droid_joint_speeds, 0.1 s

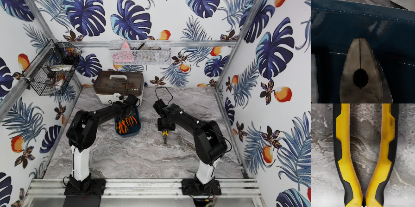R joints 33 103 76 -55 6 31, 311 -127 78, 16 0 -99, 1 -100 0, 49. L joints -29 120 85 -35 -25 -48, 445 139 48, 49 21 -84, 40 -92 0, 60. Camera -119 -64 882, 62 0 -79, 0 -100 0

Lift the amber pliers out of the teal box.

[-0.01, 0.02, 0.00, -0.03, 0.02, -0.01, 0.47, 0.02, -0.01, -0.01, 0.01, 0.02, 0.01, 0.35]
